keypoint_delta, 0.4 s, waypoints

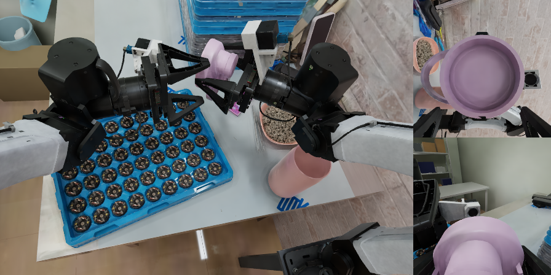R 45 340 319, -92 3 39, 39 2 92, 88. L 22 339 274, 96 2 29, 1 -100 3, 94. Camera 566, 9 89 45, 99 -10 0

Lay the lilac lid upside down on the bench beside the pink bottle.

R496500492506500519493499486 L500498500500496500500505500
